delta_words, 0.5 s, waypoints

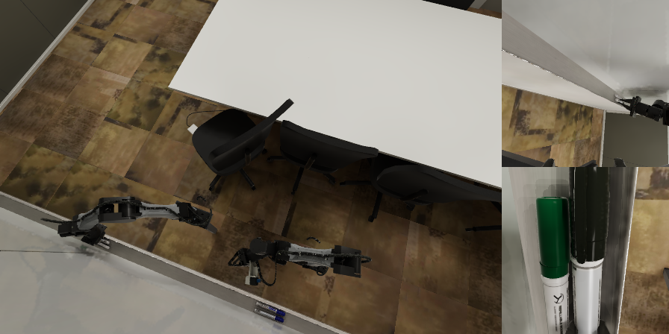R -760 1287 88, -16 96 -24, 33 28 90, 13. L -77 1138 -24, -85 41 -35, -45 -89 5, 37. Camera 1305, 0 94 35, 100 0 0

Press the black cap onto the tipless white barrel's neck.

R away 2 tipaway 0 close 13 L right 0 tipaway 0 open 1
